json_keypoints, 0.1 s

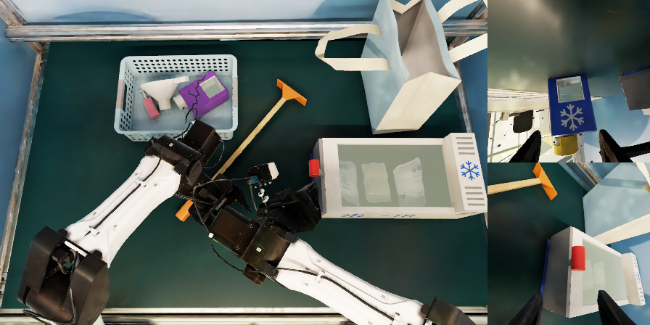R 300 -109 154, 73 -45 -52, 4 -72 69, 54. L 252 22 102, -41 -60 -69, 75 -65 11, 57. Camera 150 -1 853, 29 1 -96, 0 -100 -1
{"right": {"points": [212.8, -55.1, 216.7, 298.4, -82.3, 129.0, 301.6, -135.9, 179.9]}, "left": {"points": [301.6, 93.8, 184.3, 280.8, -2.6, 106.0, 223.5, 47.3, 97.3]}}

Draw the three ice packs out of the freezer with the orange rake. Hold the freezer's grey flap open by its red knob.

{"right": {"points": [221.2, -60.0, 207.9, 311.8, -91.4, 127.0, 311.2, -142.8, 179.7]}, "left": {"points": [294.3, 124.7, 210.2, 276.6, 31.7, 127.2, 224.8, 85.1, 113.0]}}
